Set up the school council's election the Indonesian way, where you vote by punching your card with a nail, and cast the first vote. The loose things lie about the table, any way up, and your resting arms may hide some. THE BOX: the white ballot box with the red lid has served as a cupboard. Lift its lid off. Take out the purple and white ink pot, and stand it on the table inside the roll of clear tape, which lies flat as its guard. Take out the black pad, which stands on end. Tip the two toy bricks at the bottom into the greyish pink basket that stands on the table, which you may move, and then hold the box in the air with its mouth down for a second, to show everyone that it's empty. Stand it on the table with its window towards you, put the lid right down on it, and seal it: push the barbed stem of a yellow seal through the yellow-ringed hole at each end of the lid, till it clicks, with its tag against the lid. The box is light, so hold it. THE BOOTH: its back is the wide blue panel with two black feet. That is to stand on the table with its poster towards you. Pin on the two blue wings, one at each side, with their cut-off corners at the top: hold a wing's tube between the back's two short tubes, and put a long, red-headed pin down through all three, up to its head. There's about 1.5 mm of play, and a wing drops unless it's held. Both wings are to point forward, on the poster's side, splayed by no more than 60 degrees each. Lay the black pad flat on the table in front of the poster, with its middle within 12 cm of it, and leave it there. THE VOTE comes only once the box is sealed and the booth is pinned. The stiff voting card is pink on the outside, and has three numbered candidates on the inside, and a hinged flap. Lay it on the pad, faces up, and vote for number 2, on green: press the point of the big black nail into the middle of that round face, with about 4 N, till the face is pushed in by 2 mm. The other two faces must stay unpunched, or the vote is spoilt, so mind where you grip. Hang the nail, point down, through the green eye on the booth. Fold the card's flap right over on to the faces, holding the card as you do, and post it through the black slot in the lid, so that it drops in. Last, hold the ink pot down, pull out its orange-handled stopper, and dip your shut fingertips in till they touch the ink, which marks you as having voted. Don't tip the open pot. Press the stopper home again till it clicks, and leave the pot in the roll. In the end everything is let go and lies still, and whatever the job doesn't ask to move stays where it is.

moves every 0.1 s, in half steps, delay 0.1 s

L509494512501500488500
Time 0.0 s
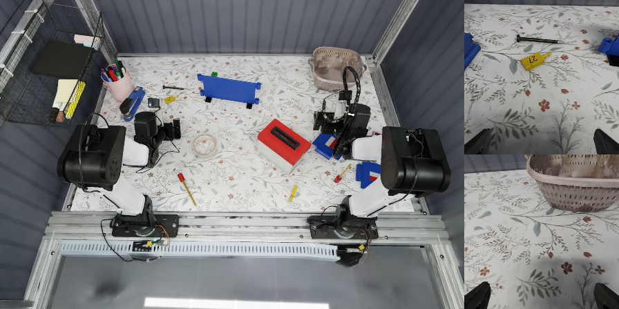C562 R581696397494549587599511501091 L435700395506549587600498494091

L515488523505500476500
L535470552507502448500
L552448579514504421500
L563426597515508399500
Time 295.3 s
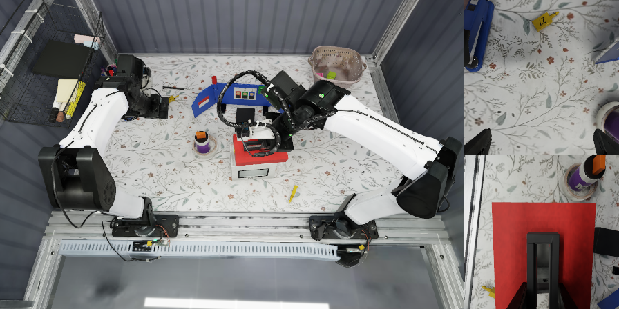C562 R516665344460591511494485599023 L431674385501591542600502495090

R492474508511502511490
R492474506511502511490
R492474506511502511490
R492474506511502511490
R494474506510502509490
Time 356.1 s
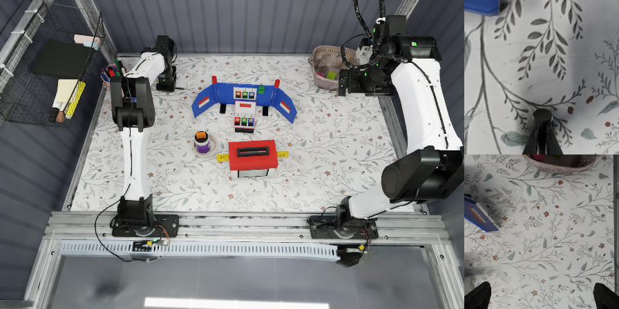C562 R584651381504591540600499492090 L432709443486593533510468594007

R494496496 L500504496498500500494
R494496498 L500500494
R496496498 L500490492
R496496498 L499480490
R496496498 L503474476494498500494
R494496496 L506468460492498500494
R494496496 L512468431486494501494
R496496498 L519466405480492501494
R496498498 L520466413482494499494
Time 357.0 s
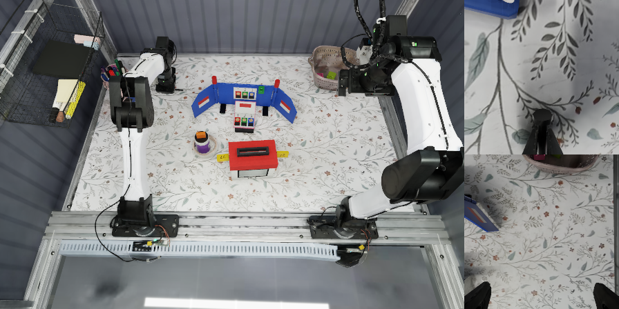C562 R584651381504591540600499492090 L431709439485594530508470595007

R496498498 L525464411482494499494
R496498498 L533464406482494499494
R496498498 L530464420484494499494
R496498498 L532462414484494497494
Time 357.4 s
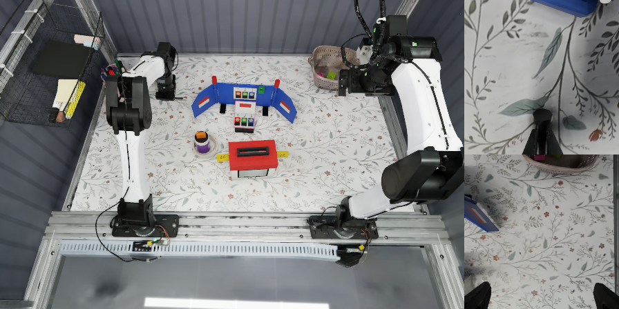C562 R584651381504591541600499492090 L433708427483596521503479598007

R496498498 L531460410484492497494
R496498498 L526460421486494497494
L530460416486494497494
L532458414486494497494
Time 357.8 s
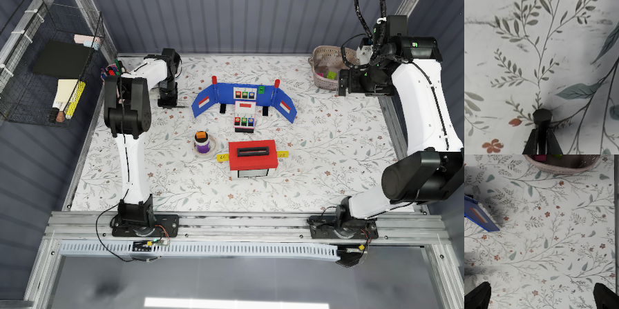C562 R584651381503591541600500493090 L435708417482598512499487599007

L528458422488496497494
L532456418486494497494
L532456420488494495494
L530456418488494495494
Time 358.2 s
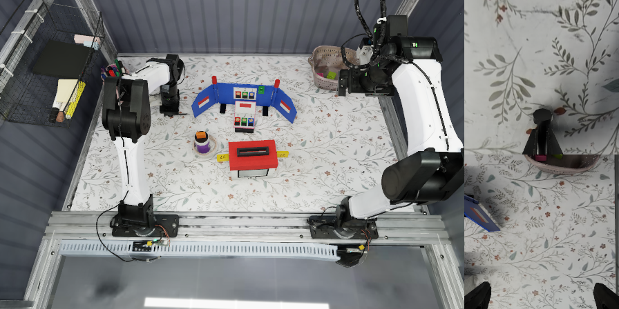C562 R583651381503591541600500493090 L437708407482598504496495600007

L528460424490496495494
L527464437494496494494
L524466451498498494494
L520472457500498494494
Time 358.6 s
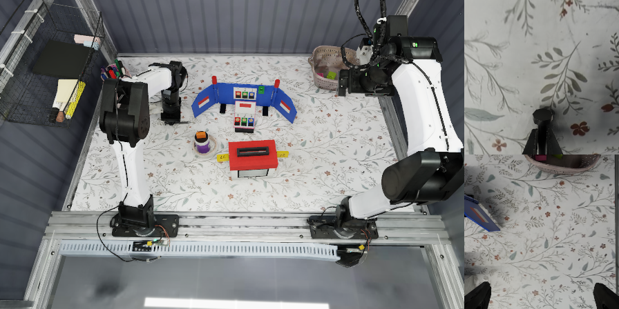C562 R583651381503591541600500493090 L439708398481598498493501600007

L518476465500500494494
L518480469502502494494
L519484471500502494494
L519484471500504494494
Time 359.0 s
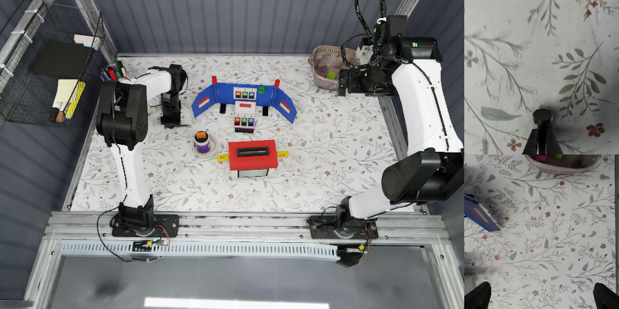C562 R583651381503591541600500493090 L439708395481598498491500600007

L517490471498504494494
L517496471496504494494
L519496471494504494494
L519498471492504494494
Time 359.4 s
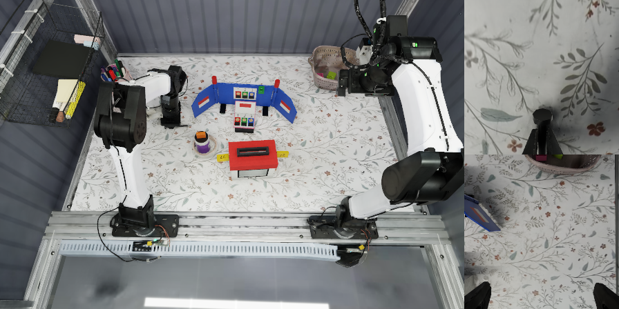C562 R583651381503591541600500493090 L439708394482598501491497600007

L517500473492504494494
L519500471492504494494
L519500471492504494494
L517500471492504494494
L517500471492504494494
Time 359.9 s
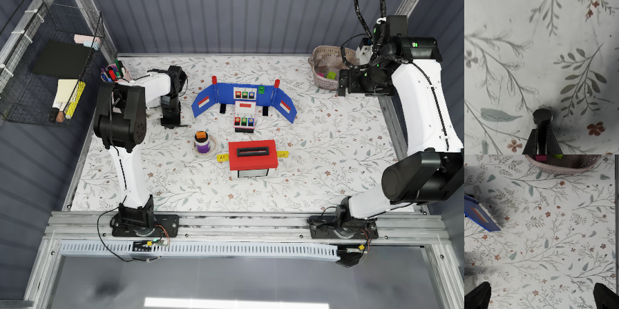C562 R583651381503591541600500493090 L439708394482598502491497600007

L519500471490504495494
L519500471490504495494
L519500471490504495494
L519500471490504495494
L513500479492504496494
L507500486496502498494
L504500492
L500500498500500500494
hold
L504500498
L504500498500502500524
L504500498500502500524
L504498496498502500518
L505498486
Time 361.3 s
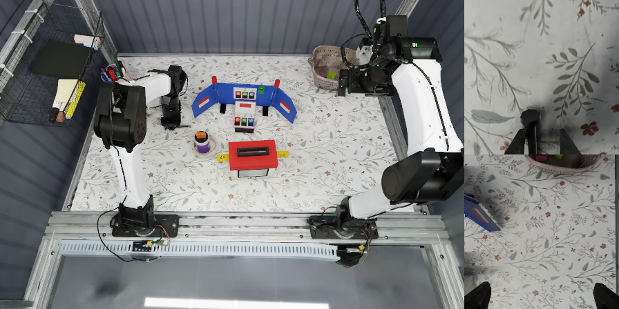C562 R583651381503591541600500493090 L439709396481598504491494599029

L505498486
L505498486494502498500
L505492486494502498500
L505488486494502498500
L505478486494502498500
L505466486494502498500
L503462486495502484500
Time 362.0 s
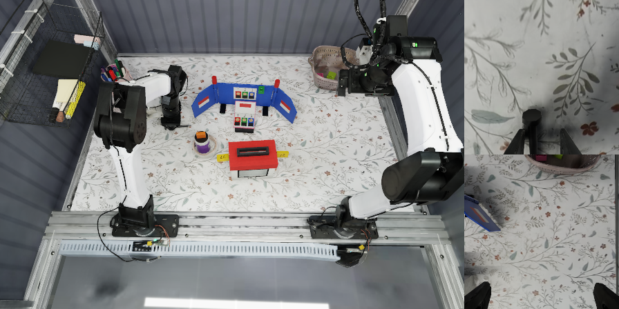C562 R583651381503591541600500493090 L439709395481598503491495599029

L501456490498504470500
L502458492500504454500
L506454492503506446500
L514452491507510440500
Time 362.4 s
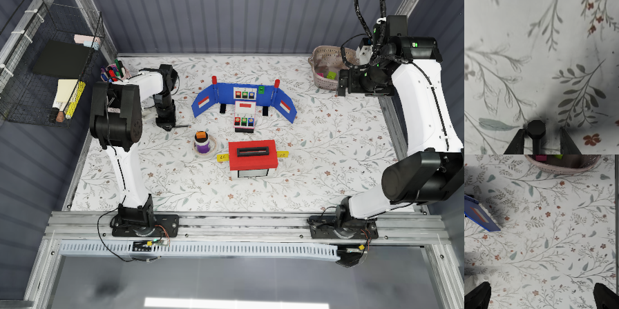C562 R583651381503591541600500493090 L435708395492600499487500599030

L522450495509512437500
L526450501513512437500
L526450503513512437500
L530452500513512449500
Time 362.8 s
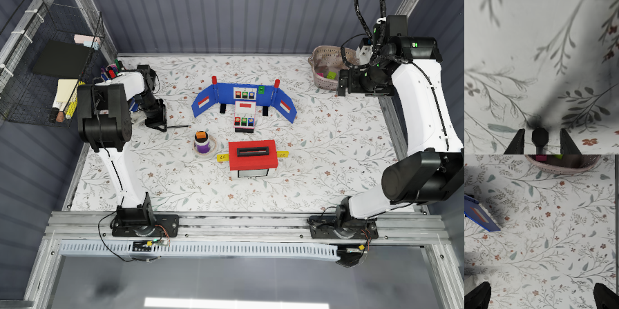C562 R583651381503591541600500493090 L432708394518598499486503599030

L530452500512512459500
L532458498511512471500
L530460496507510480500
L526464497505508486500
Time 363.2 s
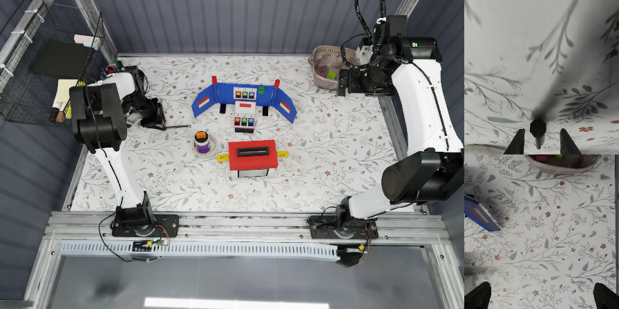C562 R583651381503591541600500493090 L433706394533594502489502599030

L522466495505506490500
L520466495505504490500
L520466495506504492500
L518466495504504492500
L518466497506504492500
L518466497506504492500
L518466497506504492500
L518466497506504492500
L518466497506504492500
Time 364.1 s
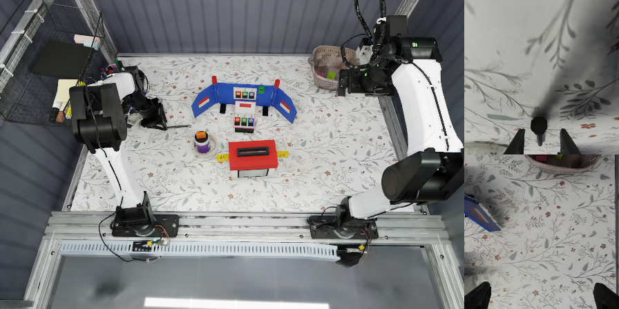C562 R583651381503591541600500493090 L434706394535594501490502599030

L516466497506504492500
L512470497504502496500
L506480500
L504488500
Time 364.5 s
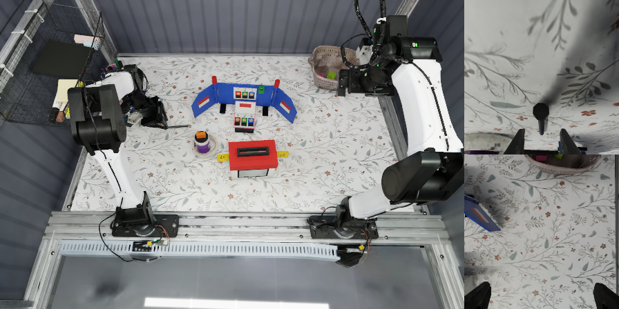C562 R583651381503591541600500493090 L435703394537593502491501600030

L502490502
L502490502
L502490502
L502490504
L502490502
L502490502
L502490504
L502490504
L502490502
L500490504
L502490504
L502494502
L502496504
L504506504
L506514504502498500500
L506514504
L506516504
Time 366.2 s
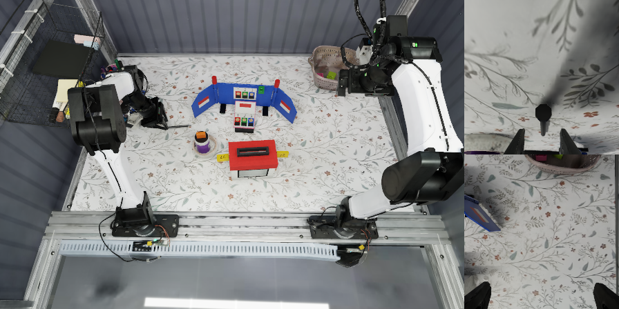C562 R583651381503591541600500493090 L435704393537593502491502600030

L508516508
L508518508502496500500
L510520507
L512522507
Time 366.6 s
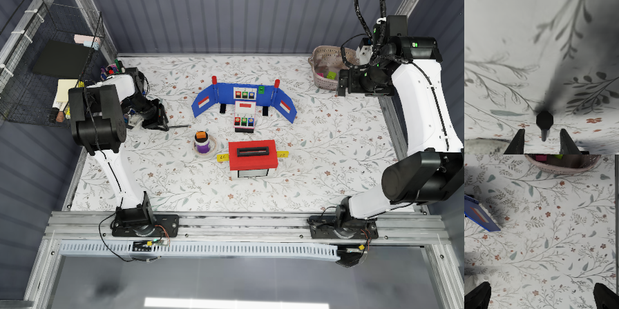C562 R583651381503591541600500493090 L435706393537593503490501600030

L512518507
L510518505
L508518506
L508518504
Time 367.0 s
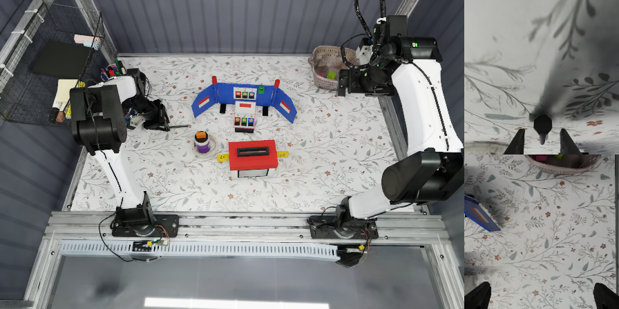C562 R583651381503591541600500493090 L436707393537593504490499599030

L508516504
L508516502
L508516500
L506516500
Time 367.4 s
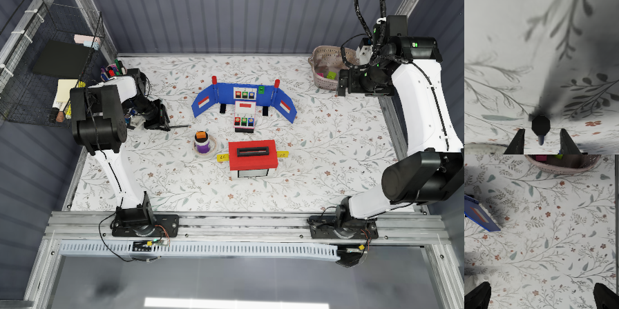C562 R583651381503591541600500493090 L436707394537593505490499599030

L506516500
L506516502
L506514502
L506514502
L506514502
L506514502
L506514502
L506514502
L504510502
L502504502
hold
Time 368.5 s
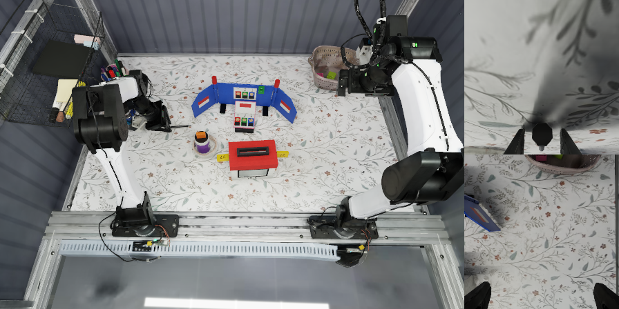C562 R583651381503591541600500493090 L437709394537593504489500599030

hold
hold
L500502500500500500470
L500502500500500500470
L500502500500500500487
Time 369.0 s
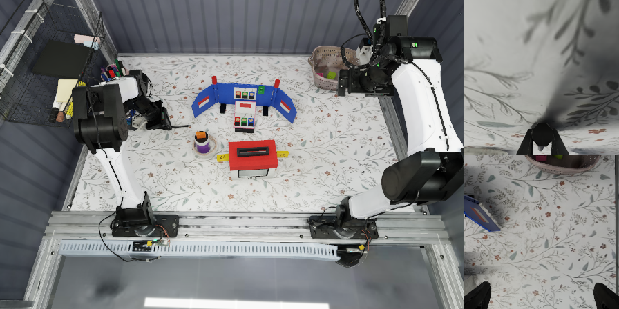C562 R583651381503591541600500493090 L437709394537593504489500599014

L500502498500500500487
L500494498500500500487
L500486498
L500456498
L500428496
L500416500
L500414500
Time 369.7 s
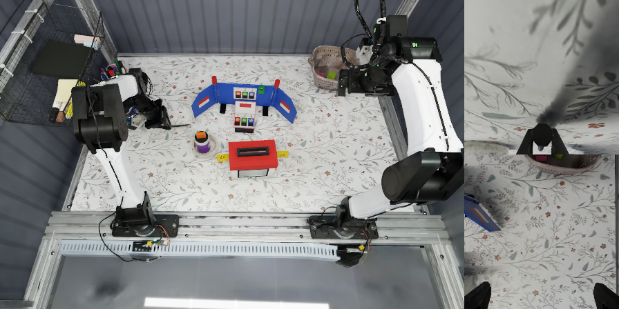C562 R583651381503591541600500493090 L437706394537593503489502599014

L502426494
L501438490
L547404480526534507490
L589364469553566513490
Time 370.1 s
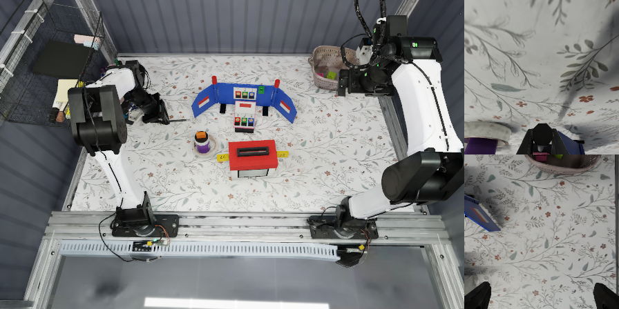C562 R583651381503591541600500493090 L437699394537593502490502599014

L612338456571586516490
L605342445573590516490
L579370434569584518490
L568390428565582521490
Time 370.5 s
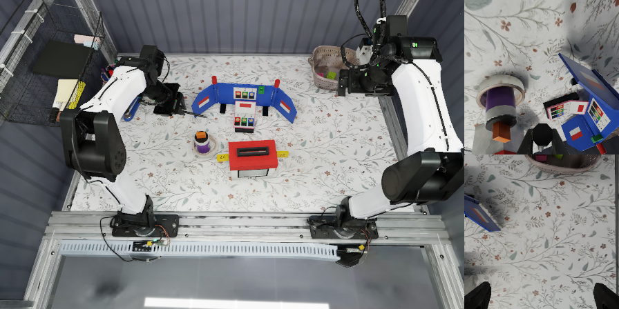C562 R583651381503591541600500493090 L457676387539591517530470590014

L558400423569580520490
L556396423575580518490
L551410445579576516490
L553422471583574514490
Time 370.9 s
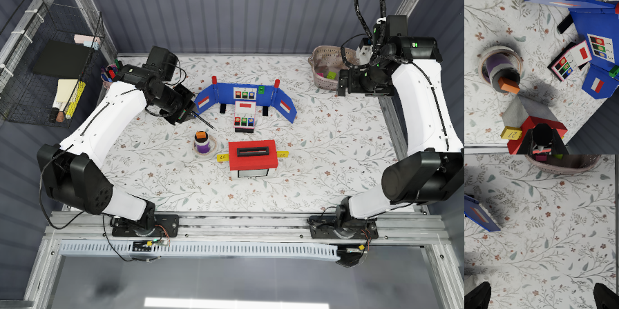C562 R583651381503591541600500493090 L469661372543586527564450558014

L565446517585574514490
L575460548589574513490
L587478590597574511490
L598492619603576511490
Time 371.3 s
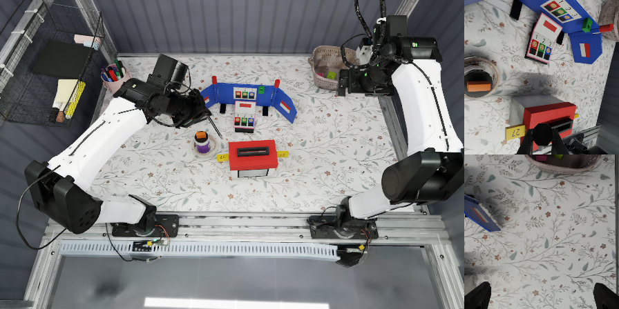C562 R583651381503591541600500493090 L479658369551578536581442511014

L603506633611576512490
L609506631621580510490
L606496615631580509490
L605486603639580509490
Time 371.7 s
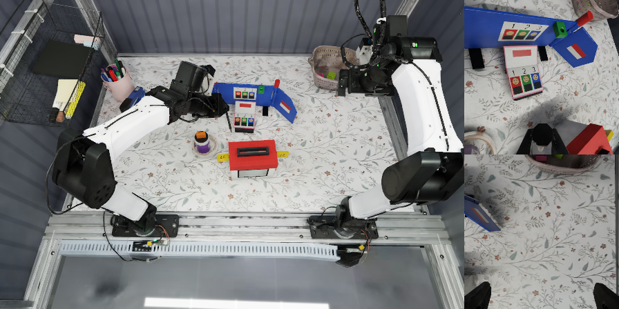C562 R583651381503591541600500493090 L492671385559568542580455461014

L588476582630568505490
L573470562618556502490
L550460543592538495490
L536456532570524492490
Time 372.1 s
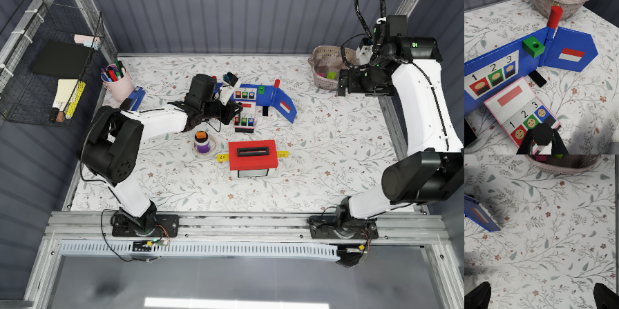C562 R583651381503591541600500493090 L503682394570553547562486423014

L523452525550514489490
L517454519538510490490
L513456515530508490490
L511460513524506493490
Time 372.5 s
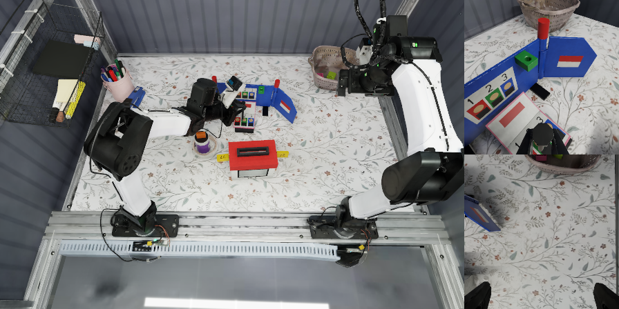C562 R583651381503591541600500493090 L505682396574545550557498418014

L509462512522504493490
L507464512520504493490
L507464512520504493490
L507466510518502493490
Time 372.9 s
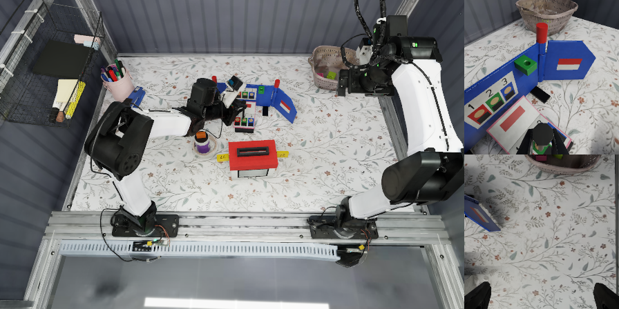C562 R583651381503591541600500493090 L506682396575543550556499417014

L507466510518502493490
L505466510518502493490
L505466512518502493490
L507466512518502495490
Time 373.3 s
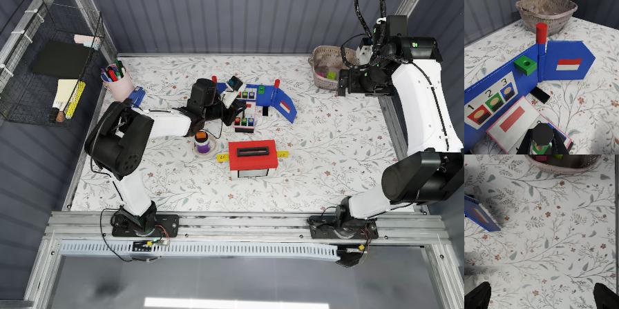C562 R583651381503591541600500493090 L506682396575543550556499417014

L507464512518502495490
L505466512516502495490
L505466512516502495490
L507464512516502495490
L507466512516502495490
L505466512516502495490
L507466512516502495490
L505466512516502495490
L507466512516502495490
L507466512516502495490
L507466512516502495490
L505466512516502495490
L505466512516502495490
L505466512516502493490
L507466512516502493490
L507468510516502493490
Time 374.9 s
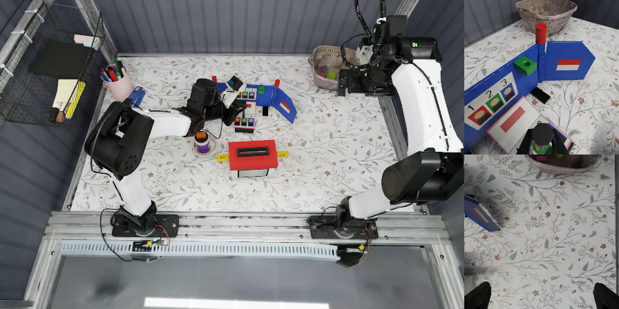C562 R583651381503591541600500493090 L506682396575543550556500417014

L505470510514502495490
L505474510512502495490
L504478508512502495490
L504480508510502495490
L504482508510502495490
L504482508510502495490
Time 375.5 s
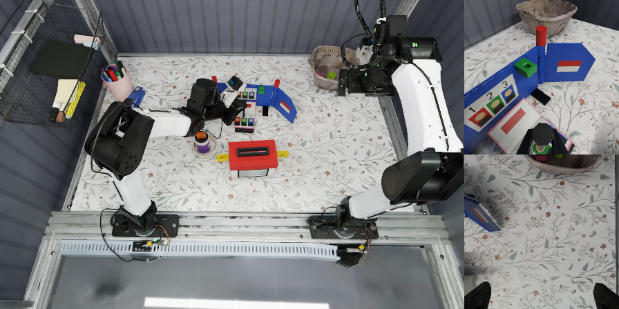C562 R583651381503591541600500493090 L506681396575542550556500417014

L504482508510502495490
L504482508510502495490
L504484508510502495490
L504484508508502496490
